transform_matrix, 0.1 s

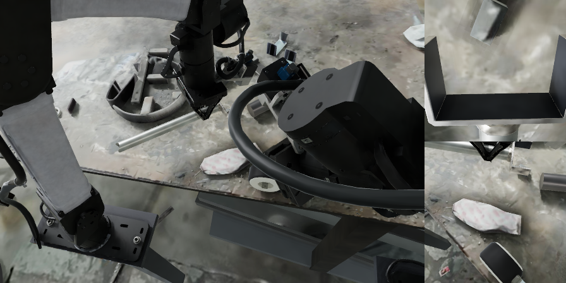R 128 -8 187, 48 49 -73, 73 -69 1, 48. L 265 151 64, -8 4 -100, -78 -63 4, 20. Camera -81 1 548, 49 20 -85, 21 -97 -11
right matrix: 0.492 0.727 0.479 0.128 0.534 -0.686 0.494 -0.008 0.688 0.013 -0.726 0.187; gripper: 0.048
left matrix: 0.625 -0.776 -0.080 0.265 -0.776 -0.629 0.042 0.151 -0.082 0.036 -0.996 0.064; gripper: 0.020

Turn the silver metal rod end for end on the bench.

right matrix: 0.492 0.727 0.479 0.128 0.535 -0.686 0.493 -0.008 0.687 0.014 -0.727 0.187; gripper: 0.049
left matrix: 0.747 -0.664 -0.013 0.274 -0.664 -0.747 -0.001 0.152 -0.009 0.009 -1.000 0.111; gripper: 0.000
